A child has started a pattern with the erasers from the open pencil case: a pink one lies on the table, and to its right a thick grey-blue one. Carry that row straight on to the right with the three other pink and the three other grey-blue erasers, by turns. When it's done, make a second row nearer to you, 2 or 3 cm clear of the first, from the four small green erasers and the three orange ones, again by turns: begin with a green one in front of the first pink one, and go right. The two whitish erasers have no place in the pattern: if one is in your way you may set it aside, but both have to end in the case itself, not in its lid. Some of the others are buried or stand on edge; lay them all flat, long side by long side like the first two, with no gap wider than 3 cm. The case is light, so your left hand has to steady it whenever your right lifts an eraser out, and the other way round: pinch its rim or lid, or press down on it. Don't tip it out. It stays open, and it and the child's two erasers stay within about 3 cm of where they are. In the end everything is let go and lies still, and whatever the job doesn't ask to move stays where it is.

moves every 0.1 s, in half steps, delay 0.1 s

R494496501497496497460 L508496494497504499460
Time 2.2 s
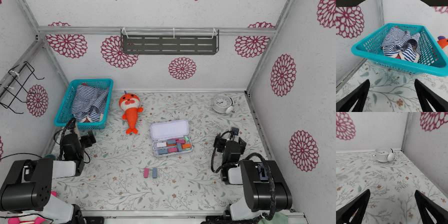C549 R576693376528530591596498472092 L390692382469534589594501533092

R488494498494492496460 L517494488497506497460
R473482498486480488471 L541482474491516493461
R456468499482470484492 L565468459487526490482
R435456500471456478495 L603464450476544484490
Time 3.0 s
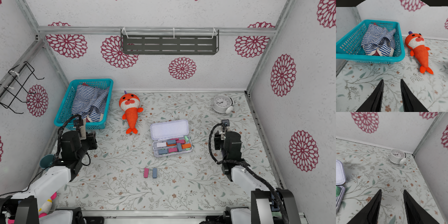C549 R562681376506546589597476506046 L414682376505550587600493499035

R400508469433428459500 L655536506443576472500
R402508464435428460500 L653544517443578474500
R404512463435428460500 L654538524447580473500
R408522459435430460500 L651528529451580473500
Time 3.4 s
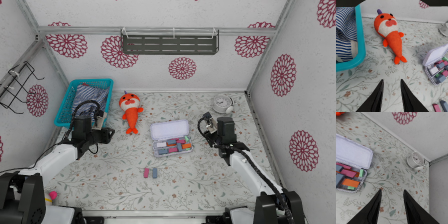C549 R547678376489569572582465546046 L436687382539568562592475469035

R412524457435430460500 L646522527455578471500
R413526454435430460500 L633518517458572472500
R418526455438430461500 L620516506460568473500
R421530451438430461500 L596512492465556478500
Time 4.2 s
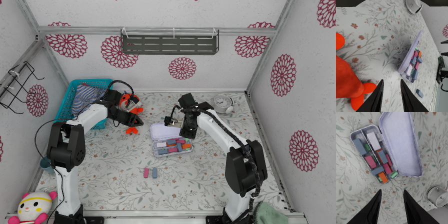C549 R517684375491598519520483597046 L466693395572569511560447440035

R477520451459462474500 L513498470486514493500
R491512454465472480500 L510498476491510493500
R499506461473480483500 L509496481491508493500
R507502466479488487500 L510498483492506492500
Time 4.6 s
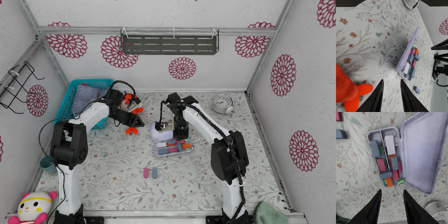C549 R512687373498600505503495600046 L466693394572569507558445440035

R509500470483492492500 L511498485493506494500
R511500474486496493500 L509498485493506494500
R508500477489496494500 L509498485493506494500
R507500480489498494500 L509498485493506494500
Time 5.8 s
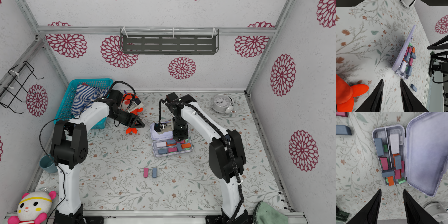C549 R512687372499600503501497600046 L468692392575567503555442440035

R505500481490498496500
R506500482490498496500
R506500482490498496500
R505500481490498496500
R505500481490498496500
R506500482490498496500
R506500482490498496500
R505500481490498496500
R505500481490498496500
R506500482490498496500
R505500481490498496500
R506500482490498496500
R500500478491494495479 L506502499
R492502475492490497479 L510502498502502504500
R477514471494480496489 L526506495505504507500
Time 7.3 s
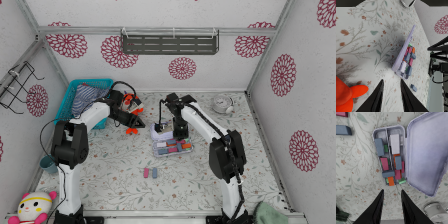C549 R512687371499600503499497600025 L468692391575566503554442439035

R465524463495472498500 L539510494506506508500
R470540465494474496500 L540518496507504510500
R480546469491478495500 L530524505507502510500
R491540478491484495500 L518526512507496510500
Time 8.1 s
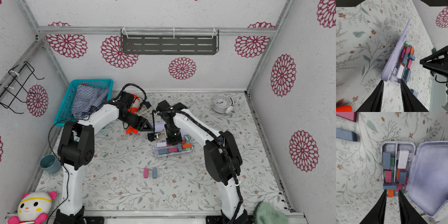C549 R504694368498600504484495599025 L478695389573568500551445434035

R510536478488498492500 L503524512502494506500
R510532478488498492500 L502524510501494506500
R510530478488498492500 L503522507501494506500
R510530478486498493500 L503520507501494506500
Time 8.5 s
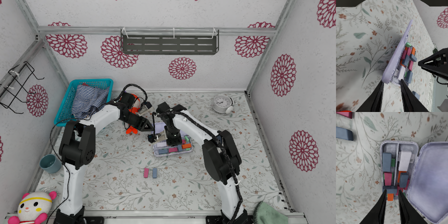C549 R504697369498600504483496599025 L479696389573568500551445434035

R512526477486498493500 L499516507501494506500
R511522476486498493500 L497516508501494506500
R511518476488498492500 L494514507501494506500
R511518476488498492500 L494514507501494506500
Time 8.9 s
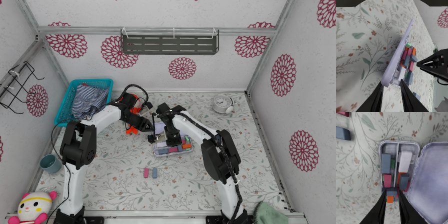C549 R504698369499600504483496599025 L480697389573568500551445434035

R513518475488498492500 L494512507501494506500
R513516475486498493500 L494512507501494506500
R513516475486498493500 L494512507501494506500
R511514476488498492500 L494512507502494506500
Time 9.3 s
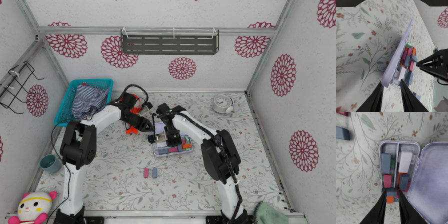C549 R504699369499600504483496598025 L480697389573568500551445434035

R511514476488498492500 L494512507502494506500
R511514476486498493500 L494512507501494506500
R511514476488498492500 L493512503500494504500
R511514476488498492500 L493512503500496504500
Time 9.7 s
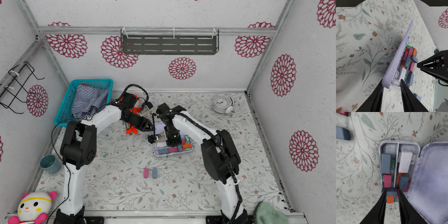C549 R504699369499600504483496598025 L480697390573568501552446434035

R511514476488498492500 L493512503500496504500
R513514475488498492500 L492512501500496504500
R513514475488498492500 L492512501500496504500
R512514477488500492500 L492512501500496504500
R510512478489500494500 L492512501500496504500
R510512478489500494500 L492512501500496504500
R511510480489500494500 L492512501498496505500
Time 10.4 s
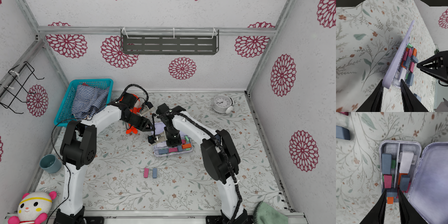C549 R504699369499600503483496598025 L480697390573569501552446434035

R511510480489500494500 L494508501
R511510480489500494500 L496504502
R509510481489500494500 L496504502
R509508481491500495500 L496504502
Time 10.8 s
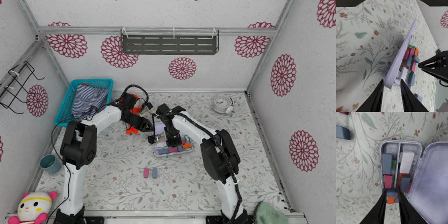C549 R504700368500600502483498598025 L480698390572569502553447434035

R508506483492500497500 L496502502
R505504487494498496500 L496502502
R505504487494498496500 L496502502
R508508483492498497500 L495506504
R511512480491498495500 L494508507
R513516479491498495500 L496508506
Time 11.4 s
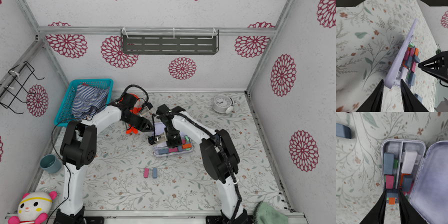C549 R505700368500600501483499598025 L480699390572570501553446434035

R512518482491500495500 L497504503
R506518489494500496500 L500498504503498501473
R502518495497498499500 L500496504503498501473
R501524497 L500496504502498499487
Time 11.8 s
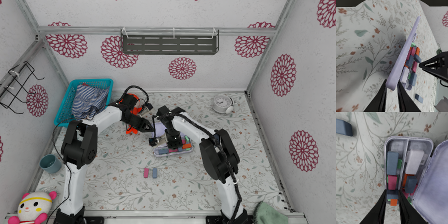C549 R505702367501600500483501598025 L479700390571571501554447435011

R500522496 L501494502
R500518496 L501492502
R503516492 L501492502
R505514491 L501492502
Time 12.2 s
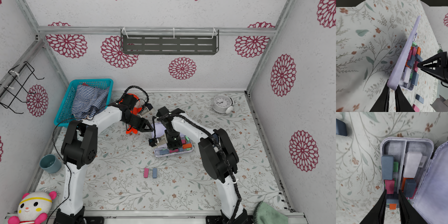C549 R505704367501600500482500598025 L479700390571571501554447435011

R505512491 L501492502
R503508492 L501492502
R505508491 L501492502
R505508491 L501492502
R505508491 L501492502
R504508490 L501492502
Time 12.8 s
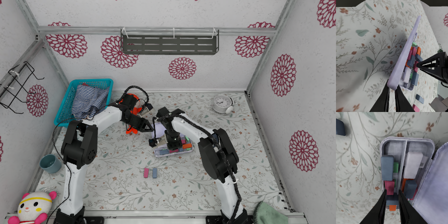C549 R505704367501600500482500598025 L479700390571570502554447435011

R504508490 L501492502
R505506491 L501492502
R503506492 L501492502
R503506492 L501492502
R503506492 L501492502
R503504492 L501492502
R503504492 L501492502
R503504492 L501492502
R503504492 L501492502
R503504492 L500494500
R503504492 L501492502
R503504492 L500494500
R503504492 L502492499
R501504493 L501494502
R502504495 L501492502
R500502496 L503492501
R500502496 L501494502
R500502496 L501492502
R505502491497498499500 L500494500
R510502487496494500500 L500494500
R509502490496494500500 L501494502
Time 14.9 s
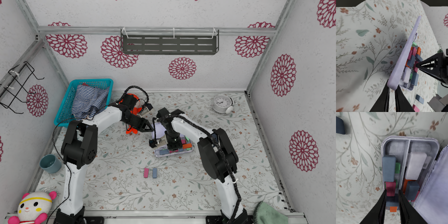C549 R506706366502600498481502598025 L479701390571570502554447435011

R504500494 L501494502
R497500499 L503492501
R497506499 L501494502
R498508501 L501494502
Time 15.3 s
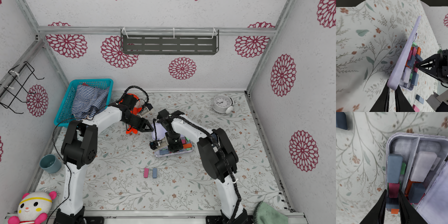C549 R506707365503600498479503598025 L479701390571570502554447435011

R498510501 L501492502
R498508501 L501494502
R496506500 L501492502
R497502499 L500492500
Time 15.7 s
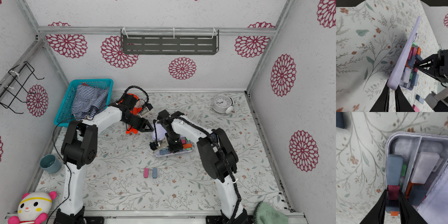C549 R506708365503600498479503598025 L479701390571570502554447435011

L502494499
L502494499
L501492502
L500494500
L502494499
L501492502
L501494502
L502494499
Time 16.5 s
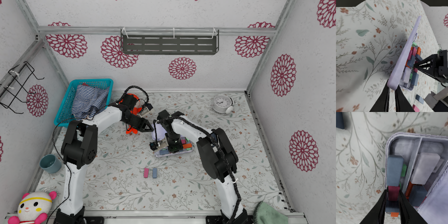C549 R506708365502600498479503598025 L479701390571570502554447435011

L501492502
L501492502
L501494502
L501494502
L501494502
L500494500
L501494502
L501494502
L500494500
L502492499
L502494499
L500494500
L500494500
L500494500
R500500500500500500484 L502494499
R500500500502500499484 L500494500
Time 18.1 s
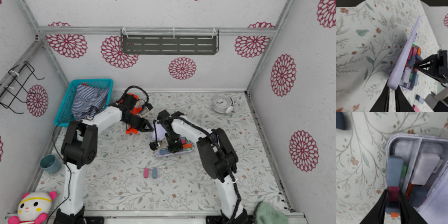C549 R506708365502600497479503598020 L479701390571570502555447435011

R500500500500500500490 L500494500
R500500500500500500491 L500494500
R501500502500500500491 L500494500
R495482504503500503490 L500494500
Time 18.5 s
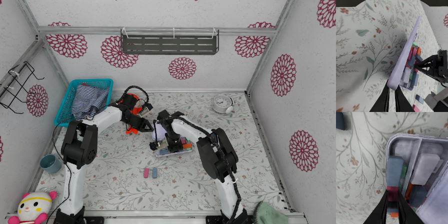C549 R506708365502600497478503598019 L479701390571570502555447435011

R493464509506500504490 L500494500
R492444508506500504490 L500494500
R492424508506502504490 L502494499
R490408498506518504490 L502494499
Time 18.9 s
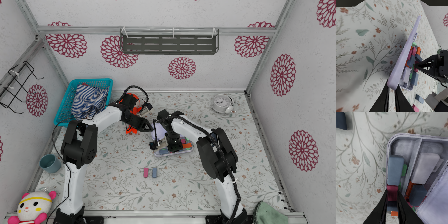C549 R506706365502600497478504598019 L479701390571570502554447435011

R488400483505536502490 L500494500
R488414466503560501490 L500494500
R482430458503576501490 L502494499
R479448455504588500490 L502494499
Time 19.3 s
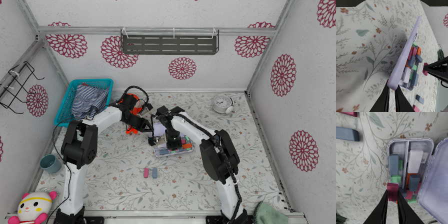C549 R505698362503600496499504600019 L479701390571570502554447435011

R479460457505594502490 L502494499
R481468456505600502490 L502494499
R482472458505602502490 L502494499
R479472461508602503490 L502494499
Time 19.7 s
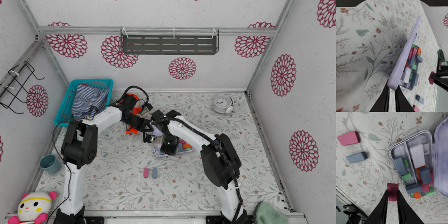C549 R502697354503600494540504592019 L479701390571570502554447435011

R478472464510602502490 L500494500
R477470466510602504490 L500494500
R476470469510604504490 L502494499
R478470468510604504490 L502494499
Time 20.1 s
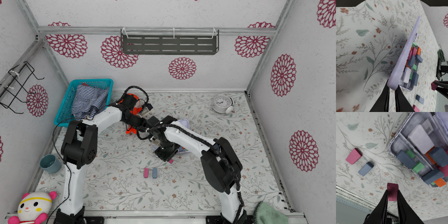C549 R499697347504600494576501565019 L479701390571570502554447435011

R476472469511604506490 L500494500
R476484469511602506490 L500494500
R475496472511602506490 L502494499
R479522481511588506490 L500494500
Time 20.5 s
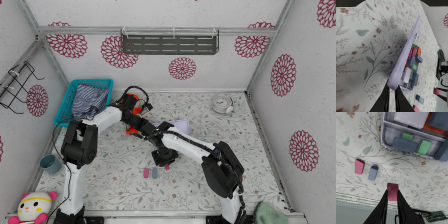C549 R497697339504600494597498524019 L479701390571570502554447435011

R480542489511574506490 L500494500
R481546502512550508490 L500494500
R478542509513532510490 L500494500
R476534515513518510490 L502494499
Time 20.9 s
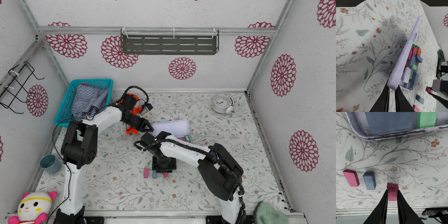C549 R496706335503600494600497497019 L479701390571570502554447435011

R478534514511510506490 L502494499
R481526512509506505490 L500494500
R486520513508504503490 L500494500
R492510512505504502490 L500494500
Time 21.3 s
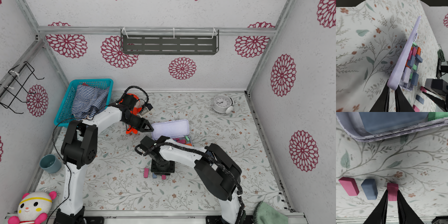C549 R494711335501600496600499495019 L479701390571570502554447435011

R492504512505504502490 L502494499
R494502511504504500490 L502494499
R495500509504504500490 L500494500
R495500509504504500490 L500494500
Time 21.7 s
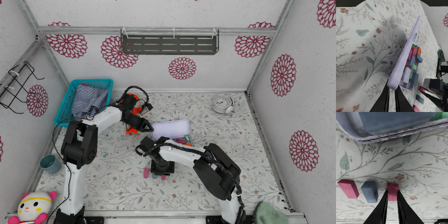C549 R494712336501600496600499494019 L479701390571570502554447435011

R495498509504504500490 L502494499
R495498509504504500490 L502494499
R495498509504504500490 L500494500
R495498509504504500490 L500494500
R495498509504504500490 L500494500
R495498509504502500490 L502494499
R497498508 L502494499
R497498508 L500494500
